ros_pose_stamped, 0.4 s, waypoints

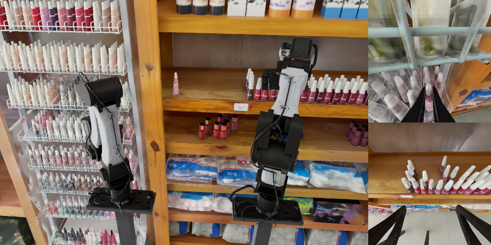R 278 -268 319, 85 3 -53, 2 -100 -2, 95. L 295 314 100, 97 -16 -18, -16 -99 0, 15. Camera -695 -38 749, 85 8 -53, 9 -100 0
right_pose: {position: {x: 0.2783, y: -0.2677, z: 0.3187}, orientation: {x: -0.875, y: -0.006, z: -0.484, w: 0.012}}
right_gripper: {position: 0.0946}
left_pose: {position: {x: 0.2954, y: 0.3138, z: 0.1001}, orientation: {x: 0.764, y: -0.061, z: 0.640, w: 0.053}}
left_gripper: {position: 0.0155}

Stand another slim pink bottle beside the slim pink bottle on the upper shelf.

right_pose: {position: {x: 0.2784, y: -0.2677, z: 0.3189}, orientation: {x: -0.875, y: -0.006, z: -0.484, w: 0.012}}
left_pose: {position: {x: 0.2909, y: 0.3084, z: 0.1251}, orientation: {x: 0.765, y: -0.061, z: 0.639, w: 0.054}}
left_gripper: {position: 0.0008}
